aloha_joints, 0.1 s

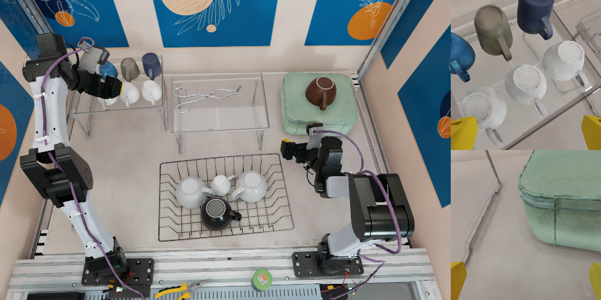R joints 0 88 23 40 -15 4, 381 -265 82, 87 25 -42, 19 -97 -17, 93. L joints 13 116 124 -65 29 29, 496 330 260, 55 -37 -75, -46 -88 9, 80. Camera -144 2 964, 49 -2 -87, -4 -100 0
[0.231, 2.031, 2.162, -1.142, 0.506, 0.513, 0.86, -0.008, 1.539, 0.400, 0.705, -0.259, 0.071, 1.00]

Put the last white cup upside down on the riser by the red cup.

[0.046, 2.002, 2.213, -1.237, 0.405, 0.227, 0.86, -0.008, 1.539, 0.400, 0.705, -0.259, 0.071, 1.00]
